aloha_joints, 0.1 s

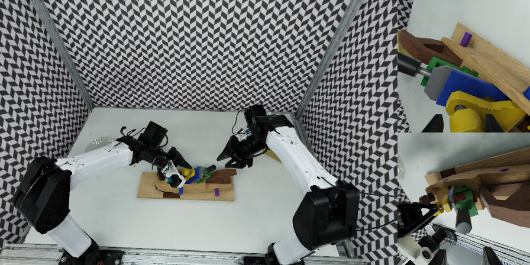R joints 14 91 83 -70 -37 36, 287 -129 201, 1 61 -79, -31 -75 -58, 35. L joints -32 96 66 -29 38 109, 283 7 134, 1 -74 -67, -47 59 -66, 41. Camera -110 -51 817, 65 2 -76, 4 -100 1
[-0.556, 1.671, 1.157, -0.509, 0.666, 1.906, 0.43, 0.239, 1.585, 1.448, -1.213, -0.638, 0.635, 0.37]

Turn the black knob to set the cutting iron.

[-0.556, 1.671, 1.157, -0.509, 0.666, 1.906, 0.44, 0.248, 1.598, 1.402, -1.154, -0.684, 0.649, 0.39]
